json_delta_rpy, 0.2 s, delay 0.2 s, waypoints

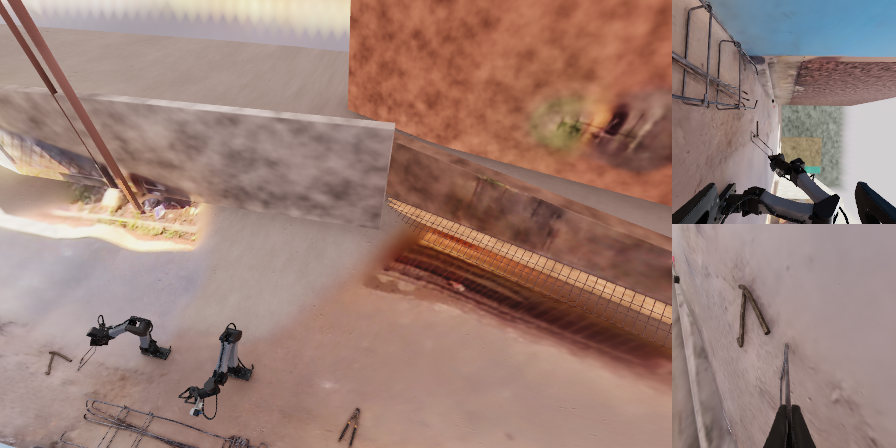R 82 -661 163, 15 -73 -66, -42 56 -72, 5. L 274 161 260, 47 -88 -2, 2 -1 100, 92. Camera 646 1150 2292, -68 -16 -71, -22 98 0

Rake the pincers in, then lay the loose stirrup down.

{"right": {"position": {"x": 8.0, "y": -107.9, "z": 85.5}, "rotation": {"roll": -7.0, "pitch": -2.7, "yaw": -0.9}, "grip": 0.00}, "left": {"position": {"x": -0.6, "y": -0.1, "z": -0.4}, "rotation": {"roll": 0.0, "pitch": -0.3, "yaw": 0.2}, "grip": 1.00}}
